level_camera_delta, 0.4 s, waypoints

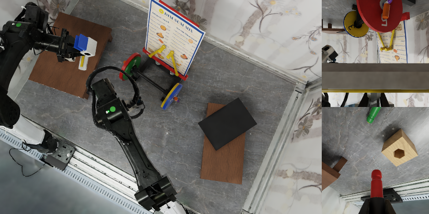R -195 854 125, -31 95 6, 43 20 -88, 20. L -268 778 342, 94 33 -10, 10 2 99, 14. Camera 1022, -1 98 18, 100 1 0

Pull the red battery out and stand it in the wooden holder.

R513530482475505505480 L500500500500500500486
